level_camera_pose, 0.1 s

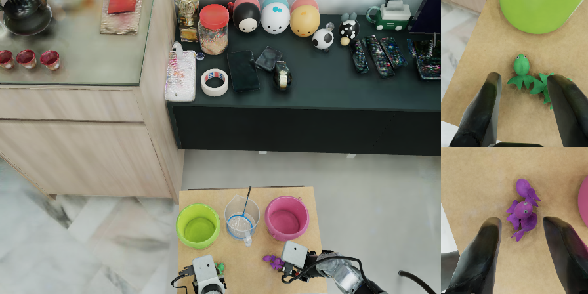R 147 1070 214, -61 77 21, 35 2 94, 32. L -64 1071 196, -20 74 64, 96 1 28, 37. Camera 1295, -2 89 46, 100 2 0
R537767304439577521535502594032 L484768299480574564596501528037

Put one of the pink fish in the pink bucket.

R536768304439577521535502594031 L483769301480574564596501528038
